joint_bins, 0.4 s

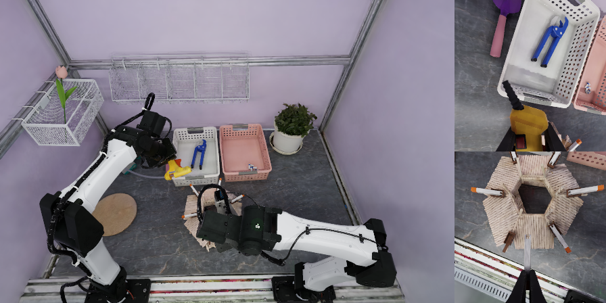R joints 79 76 77 -73 23 55, 116 -51 213, 43 21 -88, 35 -94 -6, 6. L joints -21 100 99 -62 2 -47, 392 150 211, 41 -20 -89, 37 -86 36, 29. Camera -136 -53 874, 64 -1 -77, -2 -100 0

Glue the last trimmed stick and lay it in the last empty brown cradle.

141 143 140 119 126 163 0 144 115 105 126 121 110 0
